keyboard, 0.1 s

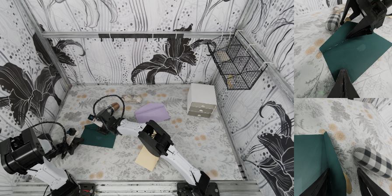R -292 851 492, -58 68 45, 36 -27 89, 64. L -402 863 391, 56 54 63, 75 0 -67, 0. Camera 878, 0 77 64, 100 0 0

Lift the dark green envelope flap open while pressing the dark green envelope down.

R> r2 w1 x1
